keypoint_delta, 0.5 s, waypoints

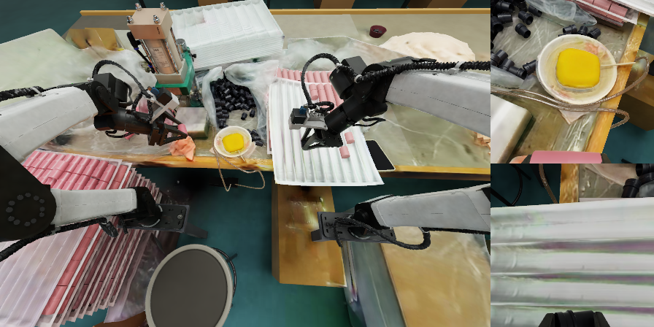R 169 435 290, -48 88 -2, 2 3 100, 26. L -206 419 333, 75 61 23, 37 -10 -92, 41. Camera 555, -2 89 46, 100 3 0

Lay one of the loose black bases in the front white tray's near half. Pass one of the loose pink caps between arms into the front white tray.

R516532484497500517498498496 L562484493512474504529468488
